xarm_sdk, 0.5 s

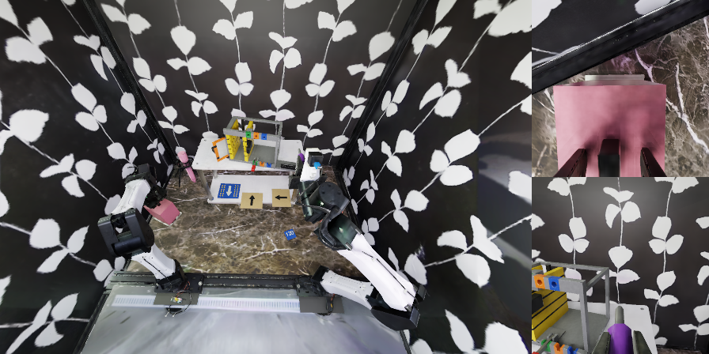R 275 -171 518, 99 10 14, 10 -100 0, 18. L 328 483 138, 14 31 -94, 92 -40 1, 40. Camera -125 -57 908, 64 0 -77, 2 -100 2
right.set_servo_cartesian([275.1, -170.6, 517.8, -1.1, -82.1, -173.3])
right.set_gripper_position(164)
left.set_servo_cartesian([327.9, 483.5, 137.6, 179.7, -20.0, 66.6])
left.set_gripper_position(368)

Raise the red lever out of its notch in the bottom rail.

right.set_gripper_position(0)
left.set_servo_cartesian([323.0, 440.3, 198.9, 175.8, -25.7, 64.0])
left.set_gripper_position(301)
